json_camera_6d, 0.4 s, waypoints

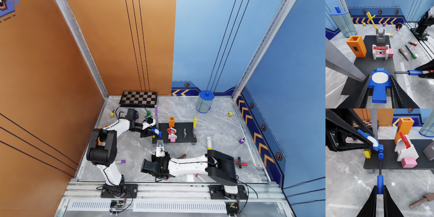R -14 260 835, -3 -31 95, 100 -4 2, 13. L -51 148 885, 91 26 33, 2 76 -65, 40. Camera 897, -1 -64 -77
{"right": {"position": [-0.014, 0.260, 0.835], "rotation": [-0.026, -0.952, -0.306, 0.999, -0.035, 0.024], "gripper": 0.013}, "left": {"position": [-0.051, 0.148, 0.885], "rotation": [0.422, -0.597, -0.682, 0.023, 0.759, -0.650], "gripper": 0.040}}

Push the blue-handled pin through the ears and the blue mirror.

{"right": {"position": [-0.013, 0.247, 0.848], "rotation": [-0.022, -0.940, -0.341, 1.000, -0.025, 0.006], "gripper": 0.000}, "left": {"position": [-0.051, 0.148, 0.885], "rotation": [0.422, -0.597, -0.682, 0.025, 0.760, -0.650], "gripper": 0.000}}
